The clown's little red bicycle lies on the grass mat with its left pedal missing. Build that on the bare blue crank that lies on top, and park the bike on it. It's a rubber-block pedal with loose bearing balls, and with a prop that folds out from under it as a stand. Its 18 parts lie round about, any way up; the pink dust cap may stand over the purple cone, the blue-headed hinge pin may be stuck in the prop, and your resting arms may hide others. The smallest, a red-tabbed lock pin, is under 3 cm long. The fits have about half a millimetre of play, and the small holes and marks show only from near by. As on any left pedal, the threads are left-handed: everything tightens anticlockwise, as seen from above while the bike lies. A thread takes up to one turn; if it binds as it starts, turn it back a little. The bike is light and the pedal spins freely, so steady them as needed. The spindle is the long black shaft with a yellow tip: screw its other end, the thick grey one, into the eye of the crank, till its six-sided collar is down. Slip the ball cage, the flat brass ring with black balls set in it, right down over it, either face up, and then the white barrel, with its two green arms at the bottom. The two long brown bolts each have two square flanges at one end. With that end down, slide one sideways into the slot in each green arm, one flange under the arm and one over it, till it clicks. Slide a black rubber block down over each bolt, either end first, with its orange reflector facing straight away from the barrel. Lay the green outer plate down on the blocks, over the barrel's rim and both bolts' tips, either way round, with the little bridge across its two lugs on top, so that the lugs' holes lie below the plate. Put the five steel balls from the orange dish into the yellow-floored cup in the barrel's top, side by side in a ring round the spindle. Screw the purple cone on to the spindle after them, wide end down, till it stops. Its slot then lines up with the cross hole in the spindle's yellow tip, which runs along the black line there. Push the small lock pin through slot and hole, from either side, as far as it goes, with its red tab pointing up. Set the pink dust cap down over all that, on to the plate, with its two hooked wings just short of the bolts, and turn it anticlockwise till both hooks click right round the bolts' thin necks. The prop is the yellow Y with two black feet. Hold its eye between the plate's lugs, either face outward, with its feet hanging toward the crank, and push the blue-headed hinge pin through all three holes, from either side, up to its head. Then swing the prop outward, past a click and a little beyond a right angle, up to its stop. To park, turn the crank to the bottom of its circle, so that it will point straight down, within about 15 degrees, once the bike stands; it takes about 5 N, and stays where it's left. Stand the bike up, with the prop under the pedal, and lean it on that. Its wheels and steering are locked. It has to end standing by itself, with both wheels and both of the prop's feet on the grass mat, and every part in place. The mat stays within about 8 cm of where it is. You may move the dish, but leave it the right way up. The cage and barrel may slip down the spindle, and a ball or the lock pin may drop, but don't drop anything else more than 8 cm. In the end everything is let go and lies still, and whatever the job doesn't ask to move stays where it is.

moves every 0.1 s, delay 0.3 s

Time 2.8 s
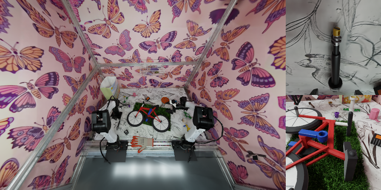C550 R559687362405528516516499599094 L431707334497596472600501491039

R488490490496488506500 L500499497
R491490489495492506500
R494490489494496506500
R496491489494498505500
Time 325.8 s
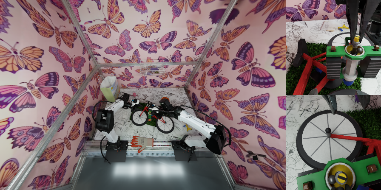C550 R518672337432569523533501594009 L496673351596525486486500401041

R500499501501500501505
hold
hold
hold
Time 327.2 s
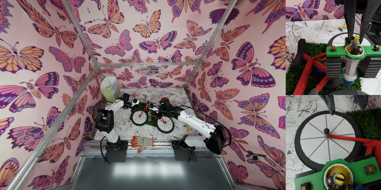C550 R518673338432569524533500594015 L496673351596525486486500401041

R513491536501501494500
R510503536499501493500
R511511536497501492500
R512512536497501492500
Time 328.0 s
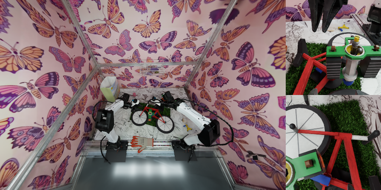C550 R527670355441576528539497592015 L496673351596525486486500401041

R520518537496502492500
R522519536496502492500
R524522535496502492500
R526524533496502493500
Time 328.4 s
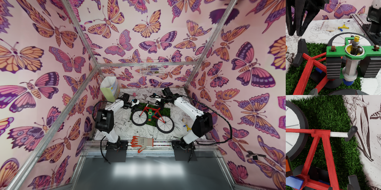C550 R531675368446579529543496590015 L496673351596525486486500401041

R527525532496501493500
R528525531495501493500
R528526530495501493505
R529527527495502494505
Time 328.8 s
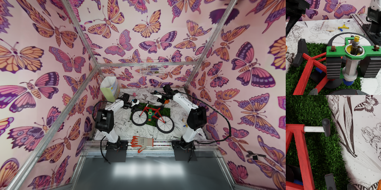C550 R538680380451583529546496589015 L496673351596525486486500401041

R530529525494502494500
R525524519494501495500
R526524519494501495500
R528526517494501495500
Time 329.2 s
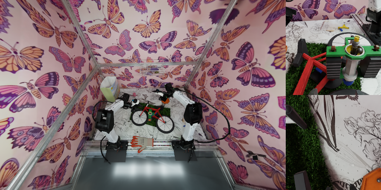C550 R545686390455585528548496588019 L496673351596525486486500401041

R530529518494501495500
R527528514494501495500
R525527510494501496500
R521524507494500496500
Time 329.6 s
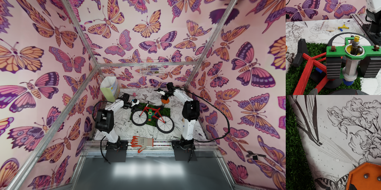C550 R554693398459587527551497586019 L496673351596525486486500401041

R520521506494500497500
R518520505494500497500
R516519502494500498500
R513517501494500498500
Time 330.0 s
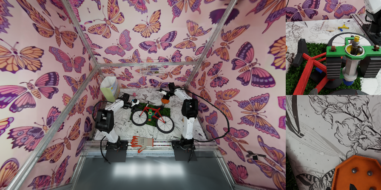C550 R560699403462589526552497585019 L496673351596525486486500401041

R511516500495500498500
R511515500495500498500
R511515499495500498500
R511516500495500498500
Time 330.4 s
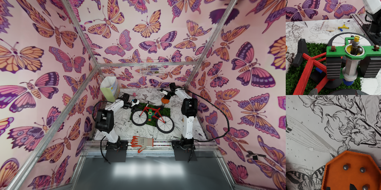C550 R564702405463589525553498585019 L496673351596525486486500401041

R510515499495500498500
R508514498495500498500
R506512497495500498500
R505510497495500499500
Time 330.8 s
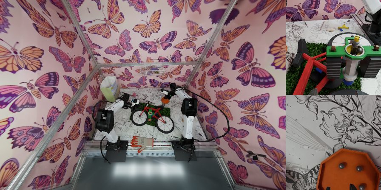C550 R566703406463590525554498584019 L496673351596525486486500401041

R505510497495500499500
R505511496495500499500
R504511495495500499500
R503507495496500499500
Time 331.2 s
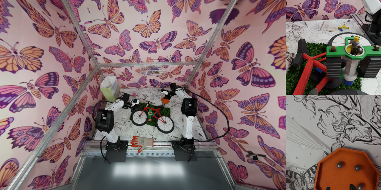C550 R567704407464590525554498584019 L496673351596525486486500401041

R501502498
hold
R500498501
hold
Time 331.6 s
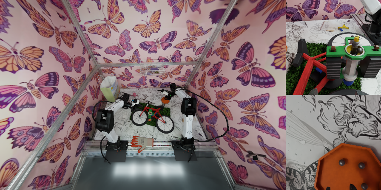C550 R568707406465591521554501584019 L496673351596525486486500401041

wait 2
R498507505502500500500
R496514510
R494521510
R493525508
R492521507
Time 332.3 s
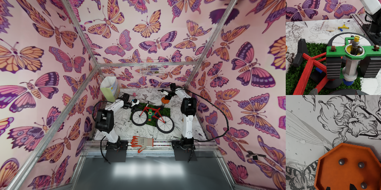C550 R568707406465591521554501584019 L496673351596525486486500401041

R493516505
R493513503500500500500
R492513501
R491514500
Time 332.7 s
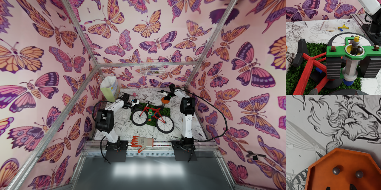C550 R568713409465591522554500584019 L496673351596525486486500401041

R491512501
R491511502
R491512502
R492511500
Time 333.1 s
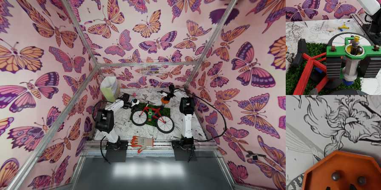C550 R568716409465591521554501584019 L496673351596525486486500401041

R493510499
R493507498
R494507498
R494507497
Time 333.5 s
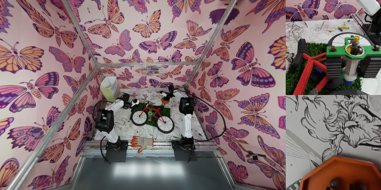C550 R567717410465591522553500585019 L496673351596525486486500401041

R494507497
R494506497
R496503499
R499501500
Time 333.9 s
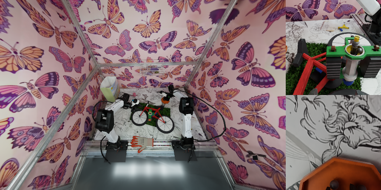C550 R566717410465591523553499585019 L496673351596525486486500401041

hold
hold
hold
hold
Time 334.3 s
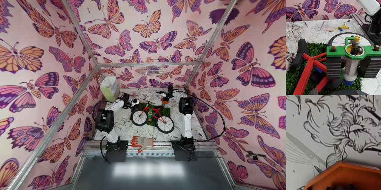C550 R565718410465591522554500584019 L496673351596525486486500401041

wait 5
R500501499499500500488
R500501499499500500488
R500501499499500500494
hold
hold
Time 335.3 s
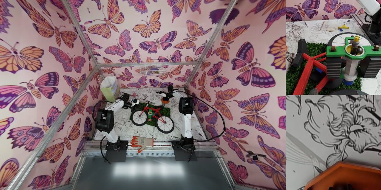C550 R565718409465591522554500584012 L496673351596525486486500401041

hold
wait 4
R499494493497498500500
R498487485494497500500
R489472479496491502500
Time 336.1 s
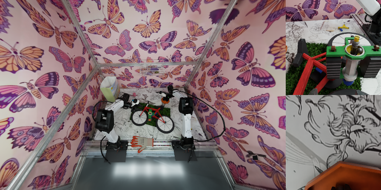C550 R565718409465591522554501584009 L496673351596525486486500401041

R479457476499484504500
R467445469502478507500
R458433463504474510500
R465436473507479510500
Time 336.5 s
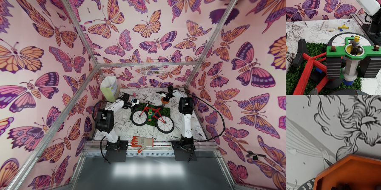C550 R565718406465592516553505585009 L496673351596525486486500401041

R465434468507479512500
R467438462505478513500
R464438450504475514500
R472447462504481512500
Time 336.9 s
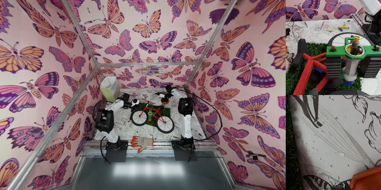C550 R556711398460592505535510593009 L496673351596525486486500401041

R470445457505480512500
R471442454505479514500
R469438444504476515500
R475445456505481514500
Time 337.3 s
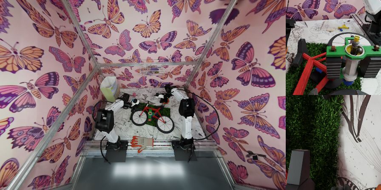C550 R548699386452588496514512598009 L496673351596525486486500401041

R473444452505480515500
R472445445505479516500
R470447443504479516500
R468448445505480516500
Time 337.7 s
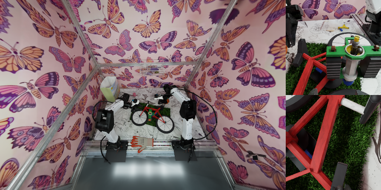C550 R540689374447583487494512599009 L496673351596525486486500401041

R470453451505483516500
R478462461504487514500
R481466465503489512500
R483468469503490512500
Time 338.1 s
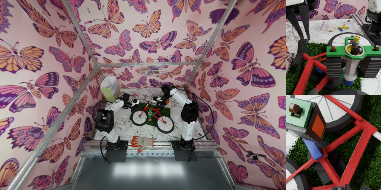C550 R533680362443579478477509597009 L496673351596525486486500401041

R484470470503491511500
R486470472503492511500
R488471475503494510500
R490471478503495510500
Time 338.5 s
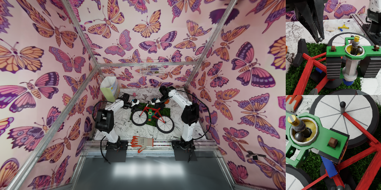C550 R527676353441575472465507593009 L496673351596525486486500401041

R492473480503495509500
R492473481503495509500
R492474481503496509500
R492473480502496509500
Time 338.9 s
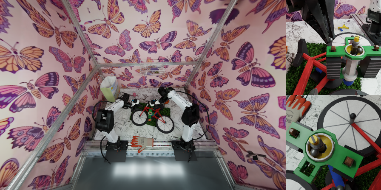C550 R524675348440573468459506591009 L496673351596525486486500401041

R494473482503496509500
R495474486503497508500
R497475488503498508500
R497476488503498507500
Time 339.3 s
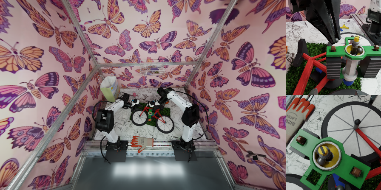C550 R522674345440572466456506590009 L496673351596525486486500401041

R497476489503498507500
R498476489503498507500
R498478490503499507500
R499484493502499505500
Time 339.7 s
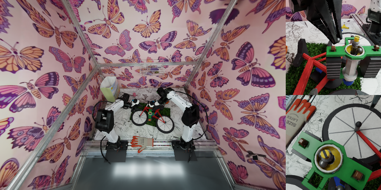C550 R521673345439572465455505589009 L496673351596525486486500401041

R499493496
hold
R500504501
R500504502
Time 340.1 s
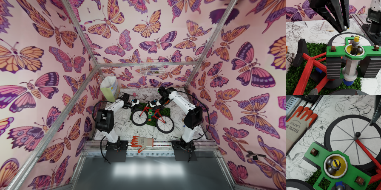C550 R521667342436569467454500589009 L496673351596525486486500401041

R500504502
R500504502
R500504502
R500504501
R500504501
R500504501
R500503501
R500502501
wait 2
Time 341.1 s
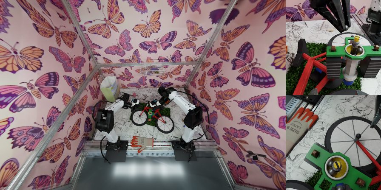C550 R521667342435568466454500589009 L496673351596525486486500401041

hold
R498502502
R495504503502501501500
R494507502
R493509500
R493505499
R495501500
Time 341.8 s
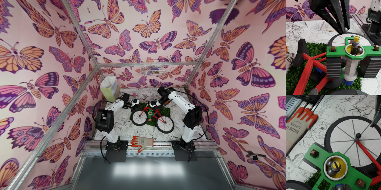C550 R520668342435568466453500588009 L496673351596525486486500401041

R496498500502501501500
R496498499
R496498498
R497498497
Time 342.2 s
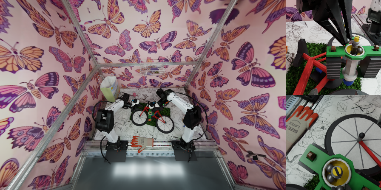C550 R519672341436568465453501588009 L496673351596525486486500401041

R499497498502500500500
R499497498
R499497498
R499497498
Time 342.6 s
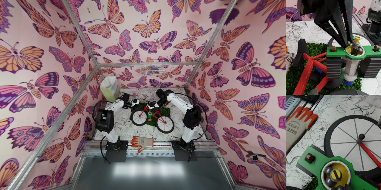C550 R518673341435568465453501588009 L496673351596525486486500401041

R500497498
R500497498
R500497498
R500497499
R500497499
R500497499
R500497500
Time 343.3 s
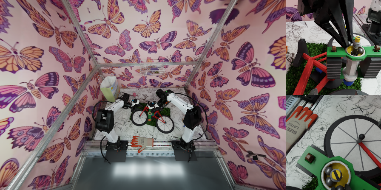C550 R518673341436568465453501588009 L496673351596525486486500401041

R500498500
hold
hold
hold
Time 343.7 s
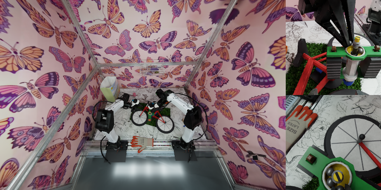C550 R518673340436569466453500588009 L496673351596525486486500401041

R500499500500501500507
R500499500500501500507
R500499500500500500505
hold
hold
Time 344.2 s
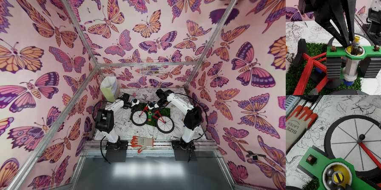C550 R518673340436569466453500588010 L496673351596525486486500401041

hold
hold
hold
hold
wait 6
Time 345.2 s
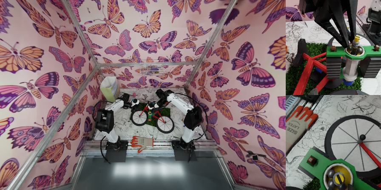C550 R518672340436569466453500588015 L496673351596525486486500401041

hold
R505497498498499499500 L499500499494499506500
R510493496497499499500 L498499497488498512500
R515492505497503496500 L498490499484496519500
R519494516496507493500 L498482500483495523500
R520502530497513491500 L498477497483494525500
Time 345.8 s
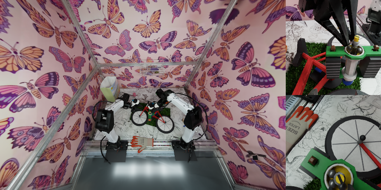C550 R518671340436569465452500588015 L496673350595527486486498401041

R519513538497517488500 L496476494483493527500
R516520531495516488500 L494485492485493523500
R515525532495518487500 L494488489485492523500
R516527536495520486500 L494491486485490525500
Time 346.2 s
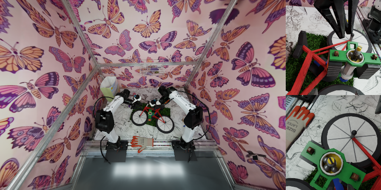C550 R522666345436571471458500591015 L497665352590542486491487401041

R513523532497517489500 L495493489488492521500
R516525536497519489500 L496496487489491521500
R518527537497521488500 L495503484488489523500
R515523532497518490500 L495504487490491519500
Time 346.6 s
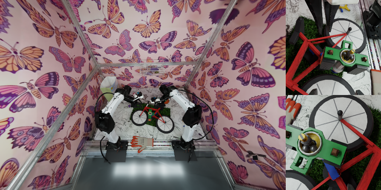C550 R526671353439576477473508596015 L497659350580558486501475403041

R517525535497520490500 L496504486492490520500
R520526538497521489500 L496506485492489520500
R517522532498518491500 L496505489495490517500
R520523535498520490500 L497505487495490518500
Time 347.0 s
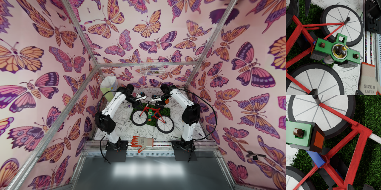C550 R531676361443581484490512599015 L497658345570570484511467406041

R522525536498522490500 L497506485495488519500
R518521531499518492500 L497504489497490516500
R522524533499520491500 L497507487498488517500
R524525536499522491500 L496510487498486519500
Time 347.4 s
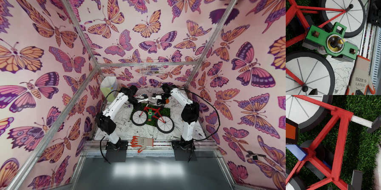C550 R536681369448585491508515599015 L498662340558579482524462411041

R519521531499519492500 L494508491499488516500
R523523534499521492500 L493512489500487518500
R526524535499523491500 L492516488500485520500
R522520530500519493500 L491513491501487517500
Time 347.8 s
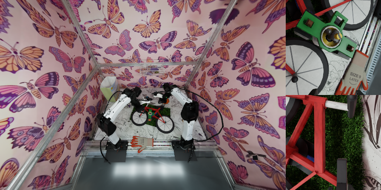C550 R541685376453588498526516595015 L500664335547587482537463415041

R526522532500521493500 L492511490504485518500
R529523534500523492500 L490511490506483519500
R523520529501519494500 L490508494506485516500
R527522531501521493505 L490508494508484516500
